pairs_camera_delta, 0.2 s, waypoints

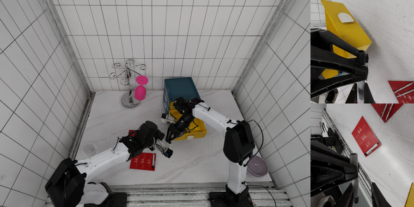R 72 188 818, -57 77 29, 53 7 84, 30. L 36 171 821, 56 0 83, -47 83 31, 9. Camera 906, 1 -64 -77

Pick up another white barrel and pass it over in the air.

R: position x=-3 y=-3 z=-11 rotation rx=+0.2 ry=-0.8 rz=+0.7 grip=+1 | L: position x=+1 y=+0 z=+0 rotation rx=+0.1 ry=-0.1 rz=-0.4 grip=-9
